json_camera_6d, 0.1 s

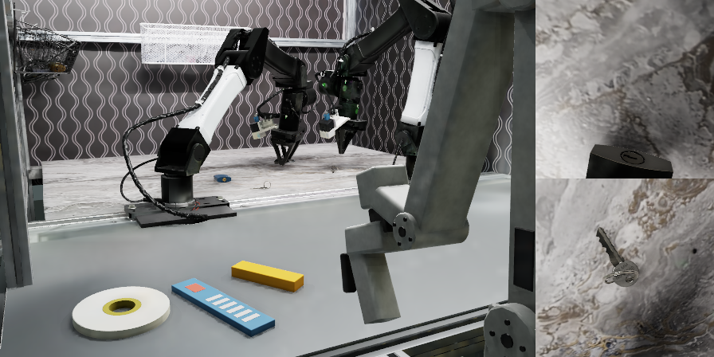R 211 -84 1408, -11 96 25, -75 -24 62, 0. L 49 -58 1414, -11 93 35, 42 -28 86, 34. Camera 271, 0 -98 -21
{"right": {"position": [0.211, -0.084, 1.408], "rotation": [-0.653, 0.119, -0.748, -0.750, -0.243, 0.615], "gripper": 0.000}, "left": {"position": [0.049, -0.058, 1.414], "rotation": [-0.901, -0.240, 0.362, 0.420, -0.276, 0.865], "gripper": 0.034}}

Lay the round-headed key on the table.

{"right": {"position": [0.217, -0.080, 1.400], "rotation": [-0.647, 0.110, -0.754, -0.758, -0.195, 0.622], "gripper": 0.000}, "left": {"position": [0.040, -0.056, 1.410], "rotation": [-0.895, -0.275, 0.350, 0.418, -0.244, 0.875], "gripper": 0.000}}
